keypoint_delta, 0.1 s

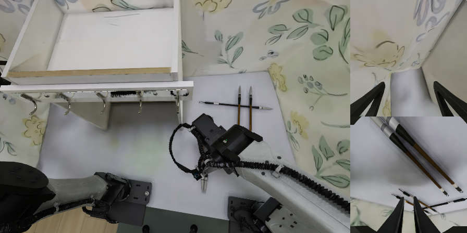R 126 553 59, 21 97 10, -59 5 81, 19. L -465 301 253, 12 55 83, 99 0 -14, 94. Camera 614, -7 94 33, 100 7 0

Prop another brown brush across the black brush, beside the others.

R480496473495496556465490535 L500500500
